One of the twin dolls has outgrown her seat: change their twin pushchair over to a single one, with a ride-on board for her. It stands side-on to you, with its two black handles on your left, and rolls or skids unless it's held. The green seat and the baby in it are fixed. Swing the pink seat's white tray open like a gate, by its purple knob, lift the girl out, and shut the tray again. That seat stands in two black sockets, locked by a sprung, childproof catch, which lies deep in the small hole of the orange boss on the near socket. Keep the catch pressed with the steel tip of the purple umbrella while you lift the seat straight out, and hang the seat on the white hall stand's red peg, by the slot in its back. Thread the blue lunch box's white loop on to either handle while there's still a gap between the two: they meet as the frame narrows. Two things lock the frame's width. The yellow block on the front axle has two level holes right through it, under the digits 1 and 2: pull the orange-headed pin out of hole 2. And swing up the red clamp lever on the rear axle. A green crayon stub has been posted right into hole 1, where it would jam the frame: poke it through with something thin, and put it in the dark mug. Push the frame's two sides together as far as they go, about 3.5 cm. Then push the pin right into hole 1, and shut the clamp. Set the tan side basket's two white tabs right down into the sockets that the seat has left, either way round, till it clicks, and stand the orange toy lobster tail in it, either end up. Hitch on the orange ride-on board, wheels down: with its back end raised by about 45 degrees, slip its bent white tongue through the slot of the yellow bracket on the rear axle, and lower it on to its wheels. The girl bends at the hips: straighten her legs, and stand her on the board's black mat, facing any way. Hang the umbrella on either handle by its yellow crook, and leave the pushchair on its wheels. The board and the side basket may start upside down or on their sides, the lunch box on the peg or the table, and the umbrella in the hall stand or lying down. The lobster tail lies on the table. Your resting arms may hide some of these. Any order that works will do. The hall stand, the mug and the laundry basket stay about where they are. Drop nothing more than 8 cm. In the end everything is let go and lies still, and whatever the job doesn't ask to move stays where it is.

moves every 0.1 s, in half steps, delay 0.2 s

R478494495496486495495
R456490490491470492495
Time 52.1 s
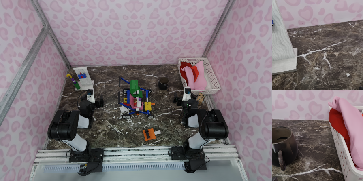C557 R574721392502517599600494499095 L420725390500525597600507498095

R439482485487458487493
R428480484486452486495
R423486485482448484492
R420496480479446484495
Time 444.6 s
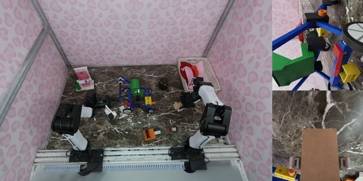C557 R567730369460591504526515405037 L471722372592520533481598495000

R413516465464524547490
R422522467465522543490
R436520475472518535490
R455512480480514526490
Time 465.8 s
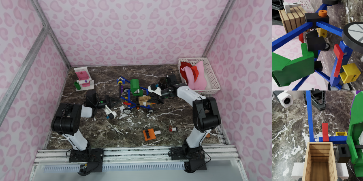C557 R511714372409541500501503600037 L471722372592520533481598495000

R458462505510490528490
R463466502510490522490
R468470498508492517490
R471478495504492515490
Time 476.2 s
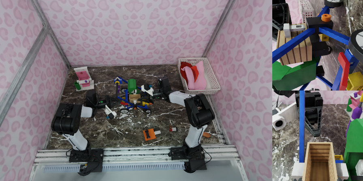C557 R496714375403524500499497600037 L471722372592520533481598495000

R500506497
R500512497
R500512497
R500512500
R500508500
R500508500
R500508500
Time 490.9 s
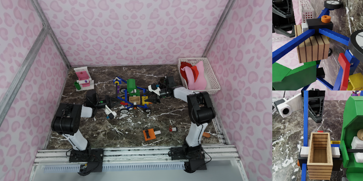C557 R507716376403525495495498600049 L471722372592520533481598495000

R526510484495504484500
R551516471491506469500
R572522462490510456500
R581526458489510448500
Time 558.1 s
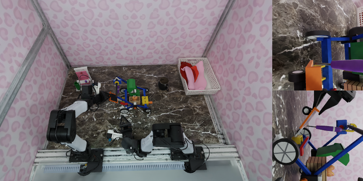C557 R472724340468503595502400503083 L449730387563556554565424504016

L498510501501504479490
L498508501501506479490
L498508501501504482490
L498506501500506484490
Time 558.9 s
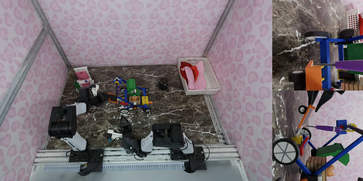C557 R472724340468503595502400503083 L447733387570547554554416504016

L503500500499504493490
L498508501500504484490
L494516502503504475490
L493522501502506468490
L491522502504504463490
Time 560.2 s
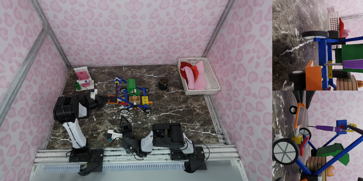C557 R472724340468503595502400503083 L446741387581524554527404503016

L493506501504502486490
L493506501504502489490
L494504499502502493490
L494502499
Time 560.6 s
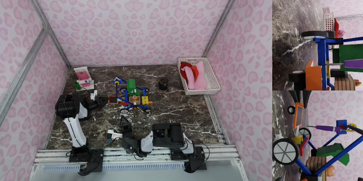C557 R472724340468503595502400503083 L446742388583518553520402502016

L494500499
L494500499
L494502499
L494500499
L494500499
L494502499
L494502499
L494500499
L494500499
L494502499
L494502499
L494500499
L494500499
L494502499
L494502499
L494502499
L494502499
L494500499
L494500499
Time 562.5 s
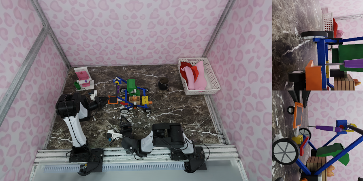C557 R472724340468503595502400503083 L446742388583517553519402502016

hold
hold
hold
L497500500502500499515
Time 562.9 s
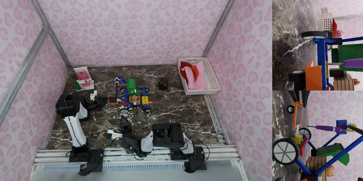C557 R472724340468503595502400503083 L446742388583516554519402501016

L499500498502500499515
L500500500500500500540
L502508499497500500531
L502512499496500501517
L502512499
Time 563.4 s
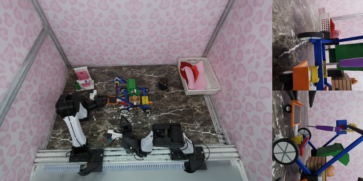C557 R472724340468503595502400503083 L445741388583514554518402499050

L502512499
L502512499
L502512499
L486512488
L471512480
L474512480
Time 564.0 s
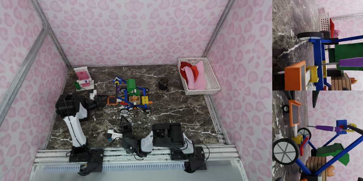C557 R472724340468503595502400503083 L445740388583514553518402498060

L477508475
L484502474
L483498473
L485498478
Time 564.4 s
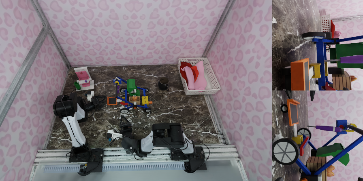C557 R472724340468503595502400503083 L440741386583514554517402500060

L491500479
L494504479496504501500
L491502479494502499500
L492502481494502499500
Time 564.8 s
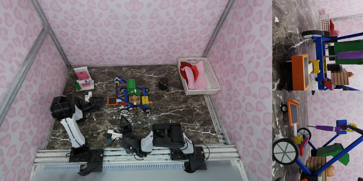C557 R472724340468503595502400503083 L437740384583514554518402499060

L495502481
L496502483
L500504484
L502504486
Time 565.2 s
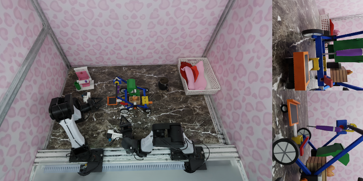C557 R472724340468503595502400503083 L435740383583514554518402499060

L504504489
L504502489
L502502490
L504502492
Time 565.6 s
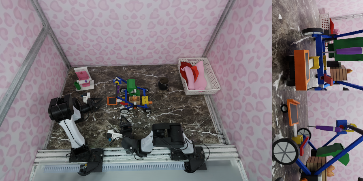C557 R472724340468503595502400503083 L435740382583514554518402499060

L504502492
L504502492
L504502492
L504502492
L504502492
L504502492
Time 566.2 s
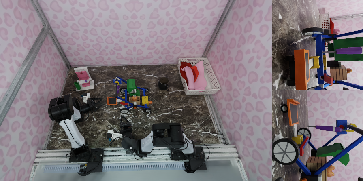C557 R472724340468503595502400503083 L435740382583514554518402499060

L503502495
L500502497
hold
hold
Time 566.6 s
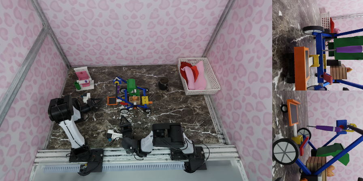C557 R472724340468503595502400503083 L435740381583515553517402501060

hold
hold
R519492511487502506494
R539486523473506514494
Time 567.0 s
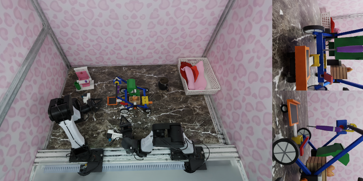C557 R472724340468503595502400503083 L435740381583515553517402501060

R554480531461508519490
R560488536454510519493
R560514534455508511489 L514478486511502507500
R554530526456506502492 L530456471520504512500
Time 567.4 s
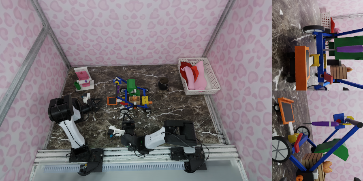C557 R477715344470511595516403516071 L435740381583515553517402501060

R545530520460504501500 L538446461525506516500
R541518519461504506493 L542444463529506517500
R539504520462504510493 L542448463531506519500
R536496520463504512500 L539454466527504517500
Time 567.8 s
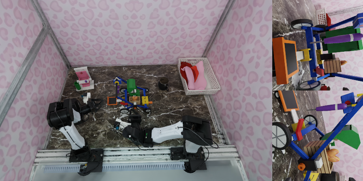C557 R485717348473526593520407532062 L439732376584514553522403490060

R536494520464506513493 L541452465528504519500
R535496518462504513493 L542454466526502520500
R534498516465504510500 L539460466524502517500
R537496517463504512493 L545466466524502517500
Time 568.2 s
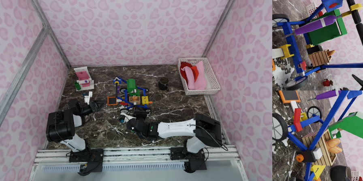C557 R491715352473538588528415545052 L446721370585512551530409471060

R537492514462504513493 L548472467521504516500
R533492512463504512500 L547478470518502516500
R533490512463502514492 L550480473521502516500
R536492512460502514492 L554488472521502516500
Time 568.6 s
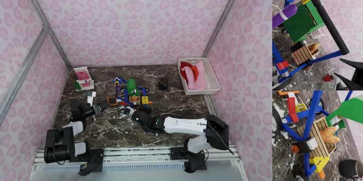C557 R498712356474550582536426557044 L454711363587510548535419454060

R534494511463502512500 L551496477517502515500
R530490509464502513493 L553496480518502516500
R529490507463500514493 L560498482521502516500
R531490506464500513500 L559500484521502516500
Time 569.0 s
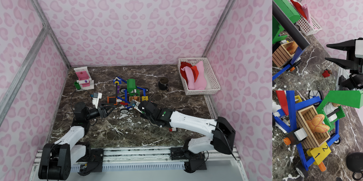C557 R505710360472561574545440567033 L465705356590510542537430438060

R532486508463500514493 L562500488525502516500
R529486505463500517493 L565500491528500516500
R529486505464500516500 L565496494528500516500
R530486502463500517493 L569492496530502515500
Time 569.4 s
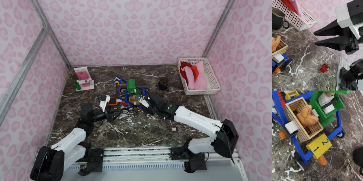C557 R511708364471569566551453572025 L475705350593512536535439429060

R530484502463498517493 L571486502534502514500
R527484501464498516500 L569482503533502512500
R525488503461498516493 L574478499537502511500
R524494501459496515493 L576474498539502510500
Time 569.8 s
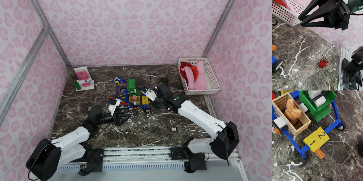C557 R518704368467575557558468575017 L488706344594517529533451420060

R524498498460496514500 L576474498538502508500
R522498495462494513500 L577480500538504508500
R519498492464492513500 L581484499539504510500
R516496495466494512500 L581488499536506510500
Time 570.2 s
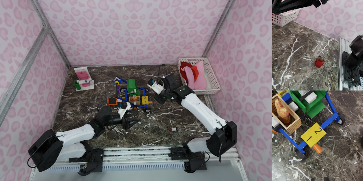C557 R524701372463580547563484576010 L500706339595520523529466411060

R514498492469494512495 L581498499533506509500
R510498490473494511495 L581510502532506511500
R508500488475494510500 L585522501530506512500
R503500487481492508505 L563510505525504506500
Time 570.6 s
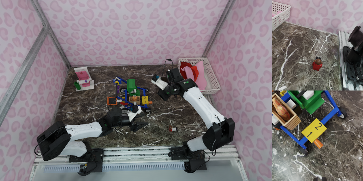C557 R528700374459583537565498576001 L514708336595525517522482404060

R500500490482492507500 L557518508521502504500
R498502488485494507500 L559528509518504503500
R501500492487494506500 L569544509518506506500
R501502492488496504500 L556532506514504504500
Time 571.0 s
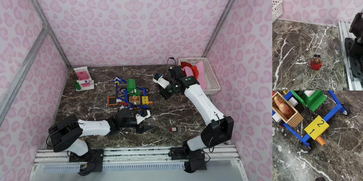C557 R529699374457584532565504576001 L522713334594530515518491402060

R497500493491494505500 L553532509513504503500
R495502494491494505500 L554536510511504501500
R495502494491496505500 L563554511511504504500
R495502494493496503500 L549546507510504502500
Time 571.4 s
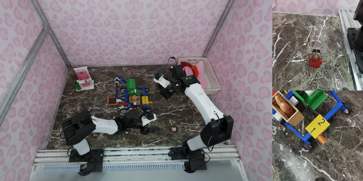C557 R530699374456585531565506576001 L530723335592537511514496401060

R497500493493496503500 L545538505510504502500
R498500494493496503500 L546528506510502500500
R496502495493496503500 L549528507508502501500
R496500495493496503500 L542532505506502501500
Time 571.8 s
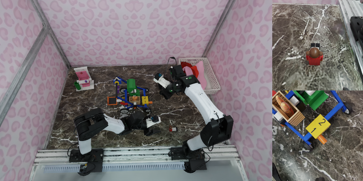C557 R530699374456585530564506576001 L535732334591541509510498401060

R496500495493496503500 L532526505
R496500495493496503500 L531520506504498499500
R496502495493496503500 L532514505506498498500
R496502495493496503500 L535508505505498496500
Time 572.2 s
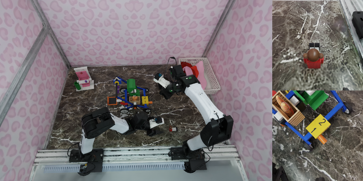C557 R530699374456585530564506576001 L539737335590543507508500400060

R498502494494496502500 L532510505505498496500
R498502494494496502500 L531510506
R498500494495496504500 L528510506
R497500497 L528510506
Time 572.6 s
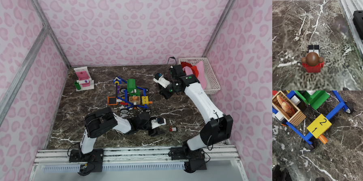C557 R529699374456585529564507576001 L542738335590543507507500400060

R497500497 L524508504
R497500497 L519506505
R497500497 L517504505
R497502497 L517502505
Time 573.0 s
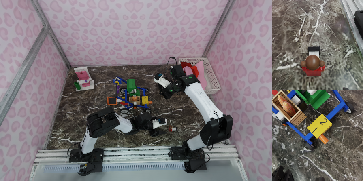C557 R529699374455585529564508577001 L544739335590543506507501400060

R497502497 L517504505
R497502497 L517504505
L515504503
L515504503
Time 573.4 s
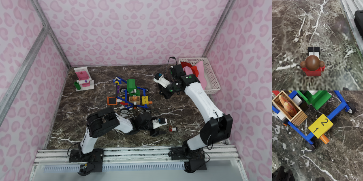C557 R529699373454585528563509577001 L544739335590543506507501400060

L515504503
L515504503
L515504503
L514504504
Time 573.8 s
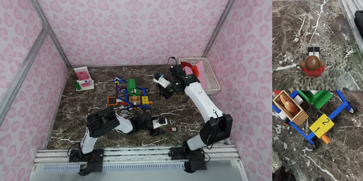C557 R529700373454585527563510577001 L544739335590543507507501400060

L511504504
L508500504
L507498505
L505500503502498499505
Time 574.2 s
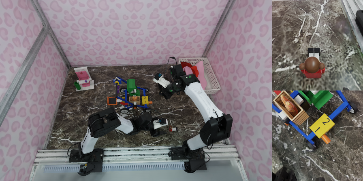C557 R529699373454585526563510577001 L545740335590543507507502400060

L505500503
L504502502
L504502502
L504502502
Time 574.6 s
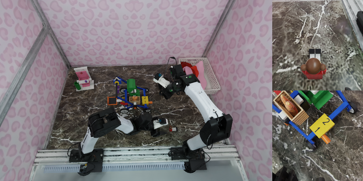C557 R529699373454585527563510577001 L545739335590543508508502400064

L504502502
L504500502
hold
hold
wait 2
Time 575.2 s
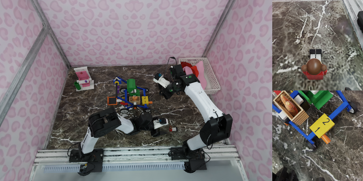C557 R529699373454585526563510577001 L546739335590542508508502400064

L514506502499502498500
L527514501499506498500
L532518502497506500500
L532516498498508501500
L528512493498506501500
L524514491498506501500
